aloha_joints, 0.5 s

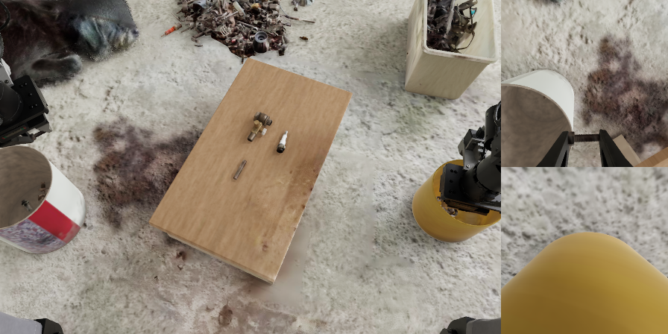R joints -15 92 54 -47 0 0, 272 -378 49, 8 -2 -100, -26 -96 -1, 20. L joints 6 95 92 -75 1 -25, 339 351 201, 20 2 -98, 51 -86 8, 30. Camera 2 -3 723, 46 1 -89, 0 -100 -1
[0.112, 1.656, 1.614, -1.316, 0.012, -0.430, 0.33, -0.261, 1.599, 0.951, -0.824, 0.005, 0.005, 0.22]

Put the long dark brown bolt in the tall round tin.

[0.327, 1.482, 1.371, -1.176, 0.009, -0.188, 0.28, -0.261, 1.599, 0.951, -0.824, 0.005, 0.005, 0.21]
